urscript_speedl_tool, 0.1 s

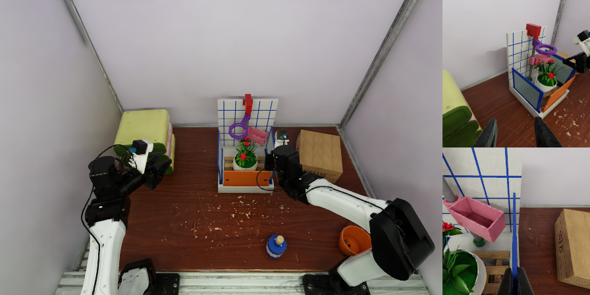R 196 684 534, 1 44 90, 100 0 -1, 4. L -190 573 421, 59 21 78, 80 -1 -60, 40. Camera 883, -1 78 63, 100 1 0

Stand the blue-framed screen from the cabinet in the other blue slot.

speedl(in_tool([-0.022, -0.004, 0.007, 0.00, 0.00, 0.00]), a=5) # right
rq_move(255) # right
speedl(in_tool([0.000, 0.000, 0.000, 0.00, 0.00, 0.00]), a=5) # left
rq_move(138) # left
